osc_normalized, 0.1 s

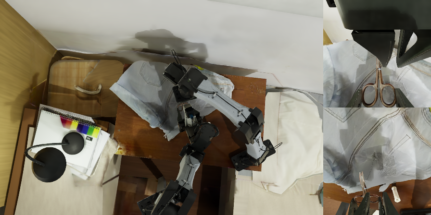R 362 -53 148, -2 -1 -100, -14 -99 1, 20. L 319 -28 123, 93 -11 -36, -12 -99 0, 49. Camera 208 132 1248, 14 -7 -99, -43 -90 0

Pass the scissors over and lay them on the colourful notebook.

[-0.039, -0.064, -0.017, -0.001, 0.000, -0.009, 0.54, 0.010, 0.073, -0.007, 0.000, 0.008, 0.038, 0.02]
